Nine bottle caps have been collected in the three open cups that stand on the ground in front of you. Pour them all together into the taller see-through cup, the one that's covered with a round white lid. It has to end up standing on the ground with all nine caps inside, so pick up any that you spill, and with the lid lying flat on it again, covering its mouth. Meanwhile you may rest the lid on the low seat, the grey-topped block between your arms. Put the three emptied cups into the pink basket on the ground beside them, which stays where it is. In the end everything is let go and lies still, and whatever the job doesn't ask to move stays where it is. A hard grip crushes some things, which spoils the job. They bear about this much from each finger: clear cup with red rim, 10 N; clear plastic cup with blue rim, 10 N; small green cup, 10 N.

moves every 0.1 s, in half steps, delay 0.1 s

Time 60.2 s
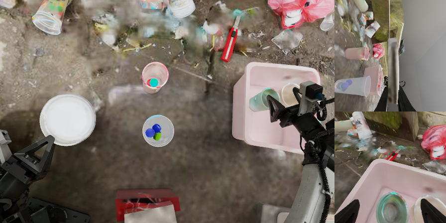C577 R613662288476548584595495531090 L457650251557500582498400502014

R407524498486468512500
R416514494489472507500
R417502489493474506500
R405498492495472503500
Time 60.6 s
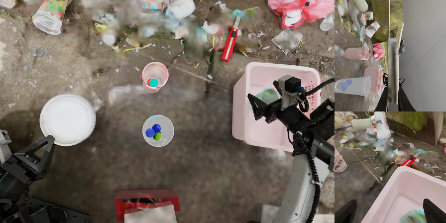C577 R599665290462551578589498545093 L457650251557500582498400502014

R418496491495476503500
R413500488493474506500
R414504484493474506500
R404508484491472506500
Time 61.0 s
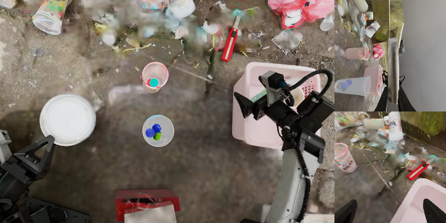C577 R588666292454551573584497554093 L457650251557500582498400502014

R418508485491476506500
R414510486491474506500
R414512486493474506500
R407514490493470506500
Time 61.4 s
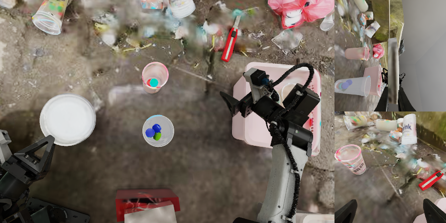C577 R576666294447551568577496563093 L457650251557500582498400502014

R423512490493476506500
R421518490491474506500
R421518488493474506500
R411516491493470506500
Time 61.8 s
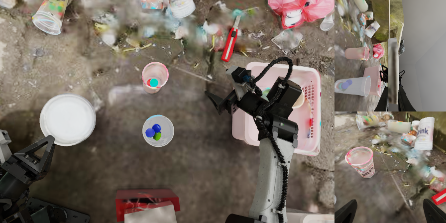C577 R564669295440551561570496572093 L457650251557500582498400502014

R424512485494476508500
R423514490496476507500
R424520492496478507500
R419526497497476505500
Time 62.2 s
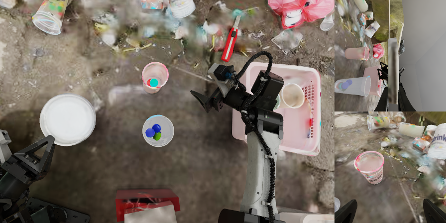C577 R553671296433551555562496579093 L457650251557500582498400502014

R434524498497480505500
R443520502499484504500
R458510504501488504500
R462506505503490505500
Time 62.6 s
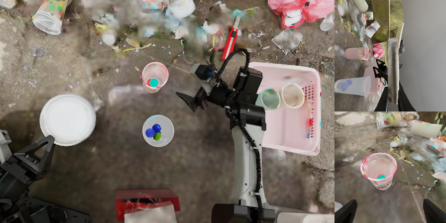C577 R542677297429552548555499583093 L457650251557500582498400502014

R462510505501492506500
R466508502499492504500
R477508497497494505500
R482514494493496506500
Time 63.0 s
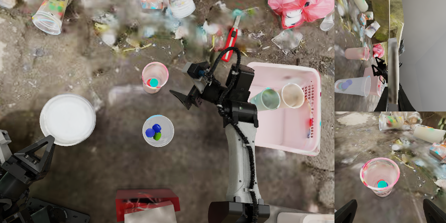C577 R537678299428551547552496585093 L457650251557500582498400502014

R486512493493498506500
R484512492493498506500
R479518489489496507500
R478524487487496505500
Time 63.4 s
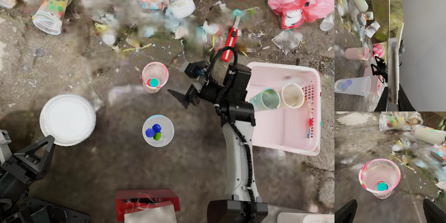C577 R536679300427550547551495586093 L457650251557500582498400502014

R482526486487496505500
R487522487487498505500
R493516487489498505500
R493514487489500505500
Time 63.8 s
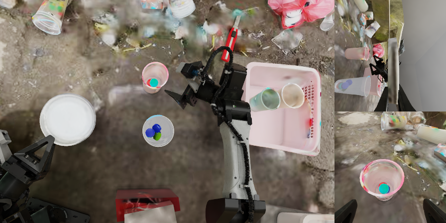C577 R534680300427550546550496586093 L457650251557500582498400502014

R495514487489500505500
R495514487489500505500
R494514485489498505500
R494514485489498505500
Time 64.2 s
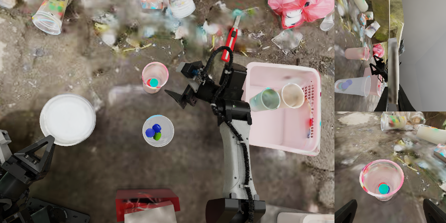C577 R534680300427550546551496586093 L457650251557500582498400502014

R492514485489498505500
R494514485489498505500
R494514485489498505500
R494514485489498505500
R494514485489498505500
R492514485489498505500
R487516497493500504500
R481518507495502505500
R465536517497502505500
R450550524
R445560526496502501500
R446562525494502499500
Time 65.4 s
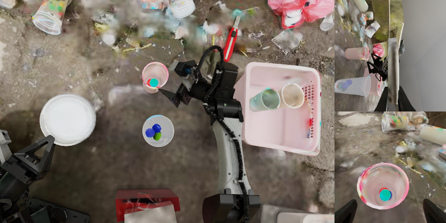C577 R528685302425549544550498587093 L457650251557500582498400502014

R462548524496504499500
R476532527499506496500
R488510528505508497500
R491496529507508496500
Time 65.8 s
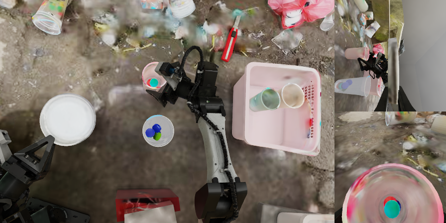C577 R520695303424551541548503587093 L457650251557500582498400502014

R493488529509506496500
R495490524507506496500
R499490521505504497500
R504490517505504497500
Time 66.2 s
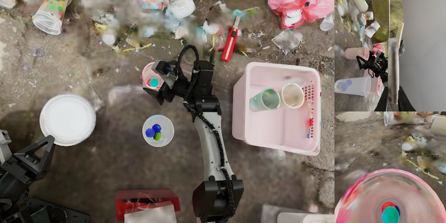C577 R518696304424550542549501587093 L457650251557500582498400502014

R506488517505504497495
R505488513505504497495
R505488513505504497495
R505488513503504497495
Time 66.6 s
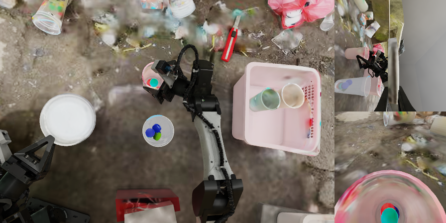C577 R518696305424550542549501587089 L457650251557500582498400502014

R505488513505504497495
R505488513505504497495
R505488511503504497495
R505488511503504497495
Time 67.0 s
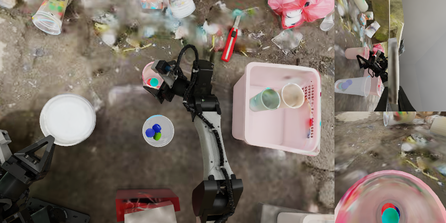C577 R518696305424550542549501587086 L457650251557500582498400502014

R507478502497506497509
R509468494491506496500
R528428504498512492500
R548386513509516487500
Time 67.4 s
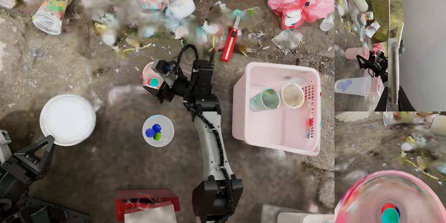C577 R518695305425551542550502587086 L457650251557500582498400502014

R567382515515522484500
R578386508519524483500
R593392502519528483500
R600396498520528483500
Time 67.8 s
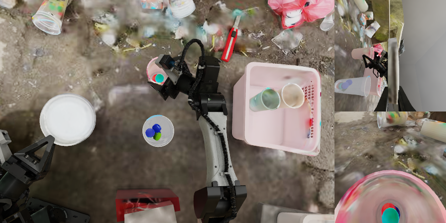C577 R523687307430553548555497584086 L457650251557500582498400502014

R594406496520528481500
R583414494521528478500
R576418492521528476500
R574414492523530476500
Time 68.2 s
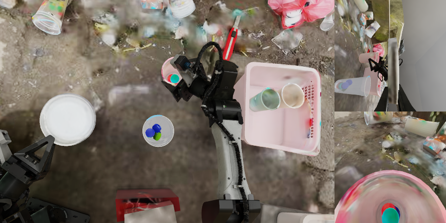C577 R534682305440557556563491577086 L457650251557500582498400502014

R568410494524530473500
R562408493526530473500
R555408491526530473500
R551410490524530473500
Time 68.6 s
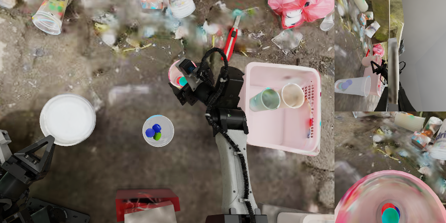C577 R540678302452560564570482569086 L457650251557500582498400502014

R539402482527536467500
R527392475530542462500
R506380464533546457500
R494366460537546458500
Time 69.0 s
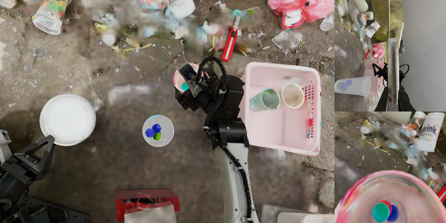C577 R543674298470563571574469559086 L457650251557500582498400502014

R504362458541550457500
R518366455543552459500
R535376448543556459500
R542382443543556459500
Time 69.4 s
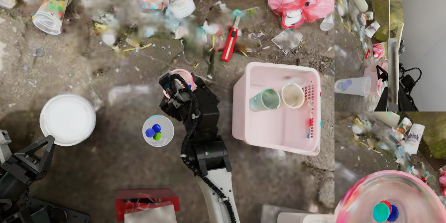C577 R535664290492558581572447545086 L457650251557500582498400502014

R547392431540558460500
R551398420536560460500
R546406409532558463500
R542414403529554466500
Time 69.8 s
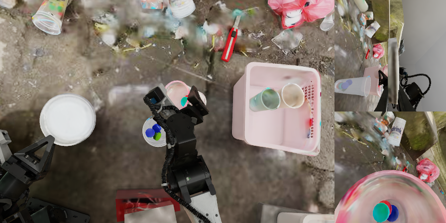C577 R535658280519549585566430526086 L457650251557500582498400502014

R539422408528550473500
R529438423528540481500
R520454438526532488500
R512464450525526492500
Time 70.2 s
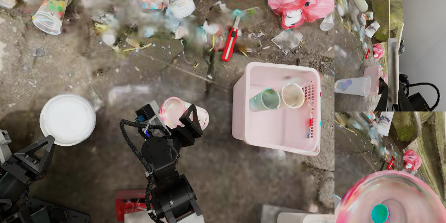C577 R534656269536540584557419514086 L457650251557500582498400502014

R511462460524522496500
R516460473522520499500
R522460482521518501500
R525462486519516502500
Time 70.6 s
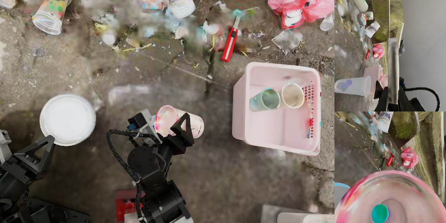C577 R531659265541537583553416512086 L457650251557500582498400502014

R523470486516514500500
R520474489515514501500
R518474489515514501500
R517476492512512499500
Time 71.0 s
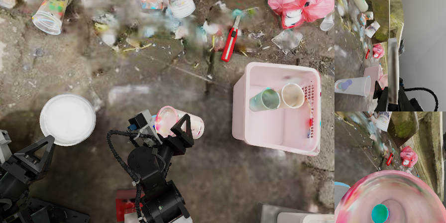C577 R531660265542537583553416510086 L457650251557500582498400502014

R517478492512512499500
R518478491512512499500
R518478491512512499500
R518476491510512500500
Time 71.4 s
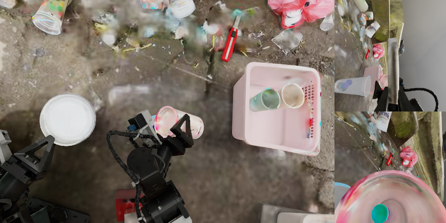C577 R531660265542536583553416510086 L457650251557500582498400502014

R518474491510512500500
R518474491510512500500
R518474491510512500500
R518474491510512500500
R517476492510510500500
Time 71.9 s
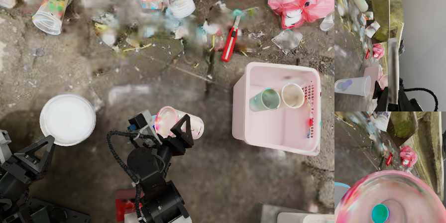C577 R532660264543536583553416509086 L457650251557500582498400502014

R513478495508508500500
R509480496508506500500
R507482496506504501500
R505482497507502502500
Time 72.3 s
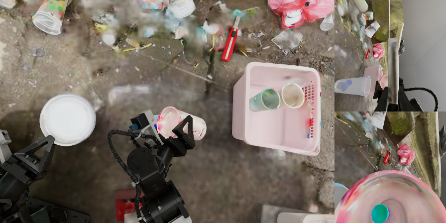C577 R533659264546534582553415506086 L457650251557500582498400502014

R503484497507502502500
R503484497507502502500
R503484497
R503486495
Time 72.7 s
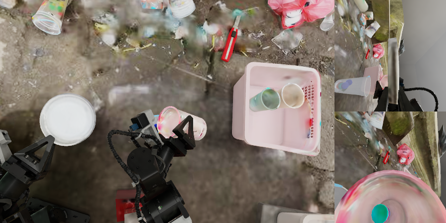C577 R533659264546533582553415505086 L457650251557500582498400502014

R503486495
R503486495
R503486497
R503486497
R503488497
R503488495
R503488495
R503488495
R503488495
R503488495
R503488497491492482500
R503488495480486462500
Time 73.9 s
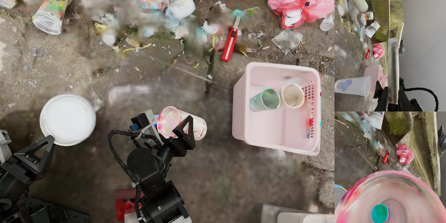C577 R533659264546533582553415504086 L457650251557500582498400502014

R503488495470478445500
R503488495466474434500
R503488495462472429500
R503488495462472427500
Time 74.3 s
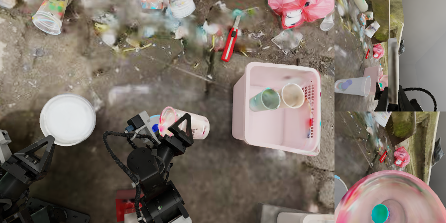C577 R533659264546533582532407519086 L457650251557500582498400502014

R503488495463474431500
R503488495466474434500
R503488495466476436500
R503488495466476438500
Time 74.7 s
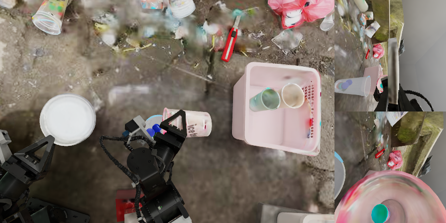C577 R533659264546533582500407537086 L457650251557500582498400502014

R503488495469476440500
R503488495469478440500
R503488495469478440500
R503488495469478442500
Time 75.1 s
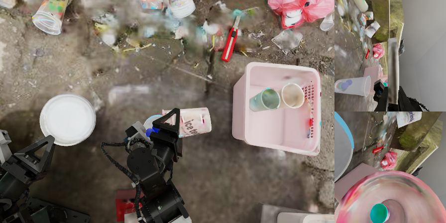C577 R533659264546533582471418549086 L457650251557500582498400502014

R503488497477482456500
R503488497485488471500
R501488498492492483500
R503488497495496489500
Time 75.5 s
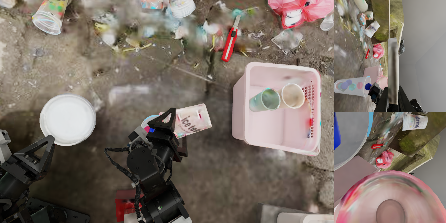C577 R533659264546533582453430554086 L457650251557500582498400502014

R503488495498496492500
R501488498499496494500
R503488497
R503488495
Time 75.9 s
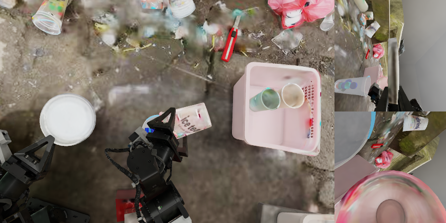C577 R533659264546533582452431554086 L457650251557500582498400502014

R503488495
R503488497
R503488497
R503488495
R503488495
R503488495
R503488497
R503488495517510527500
R501490498533520558500
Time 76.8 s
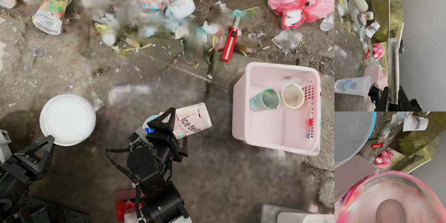C577 R533659264546533582452431554086 L457650251557500582498400502014

R501490498547530583500
R501492498557536597500
R501492498560538605500
R501492498561540609500
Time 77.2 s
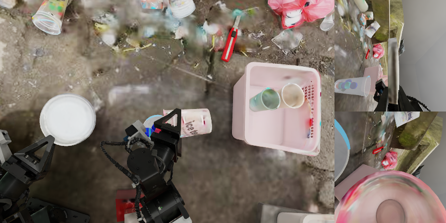C577 R533659264546533582486411543086 L457650251557500582498400502014

R501490498564542610500
R501490498564542612500
R508478500542528587500
R515466503521514561500
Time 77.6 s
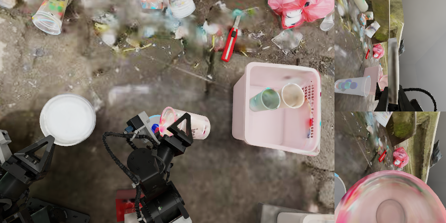C577 R533658264546532582537408515086 L457650251557500582498400502014

R541458509505504544500
R566450517495500540500
R563460515493500532500
R562474512489498530500
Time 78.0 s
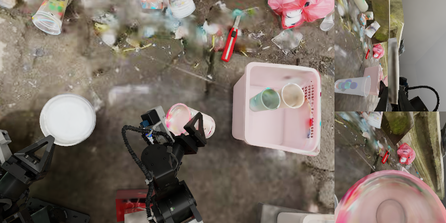C577 R540653266544537581557418506086 L457650251557500582498400502014

R560488508484494529500
R568490508482494529500
R581490511483496531500 L506498507502502501500
R575494513483496531500 L511496512505504505500
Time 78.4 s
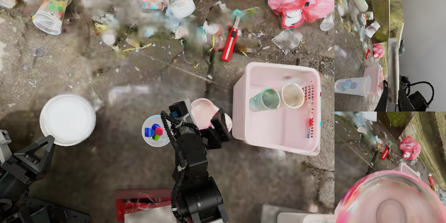C577 R553651268542546578566426508086 L457650251557500582498400502014

R569504514479494532500 L514494517510506506500
R566514517479494532500 L530506522507512504500
R567526521475494533500 L543520523507518504500
R568534518476494535500 L553534522505520503500
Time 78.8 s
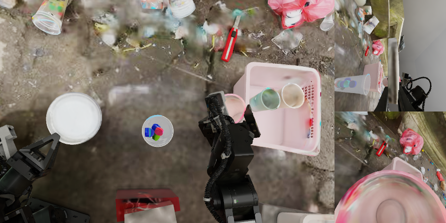C577 R568647270539554575575434508086 L461650253563500578499400501014

R570530516477492534500 L560536518505522503500
R569524512482492535500 L565528515507524502500
R566520511484490535500 L571520512511526503500
R537518508486488526500 L546510510513516503500
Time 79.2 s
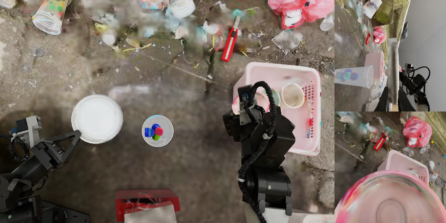C577 R583648273533563570583446509086 L472657255575501566498400504014

R536524506488488526500 L547504509513516503500
R544530504488488528500 L556498511515518501500
R562530508489490531500 L576498508515526501500
R550528504490492525500 L554494510515518501500
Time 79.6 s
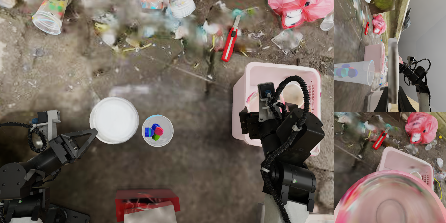C577 R593649274527568569589455510086 L482660256583501555499400504014

R545534499490490527500 L554488512515516501500
R542538496491486529500 L562474512520518499500
R556540501494486534500 L583478513520526497500
R545536497494490528500 L559478513520516497500
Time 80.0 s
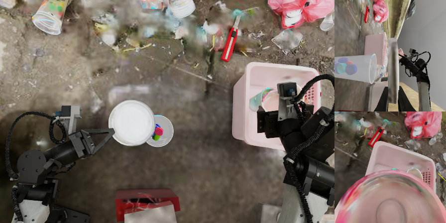C577 R604651275521571567593464509086 L493664256590503543500400506014

R541544492493490531500 L554486512518514498500
R535546492494486534500 L557494507517514496500
R546546495497486538500 L573508505514518497500
R563556487497490540500 L558518502510514498500
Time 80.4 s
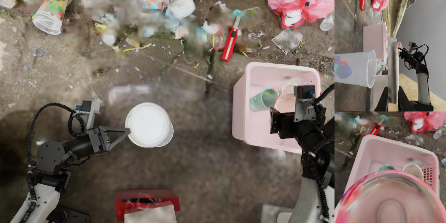C577 R614655274514573567596474508086 L503667256595502533501400505014

R562562483498492542500 L540514503512508497500
R552558485500490541500 L526510504512504497500
R525542492500488533500 L520502505512502497500
R516540496502488526500 L513502503510500498500
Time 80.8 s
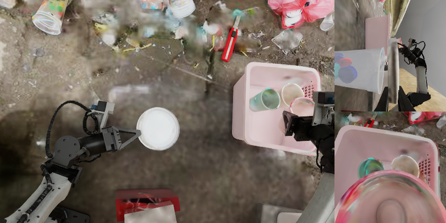C577 R629663273506574566599487505086 L509673256596503526502400507014

R509538496504490524500 L507502502510500498500
R514538499505490521500 L505506503508498498500
R521540501504492517500 L504512501
R523536501504494516500 L504510499
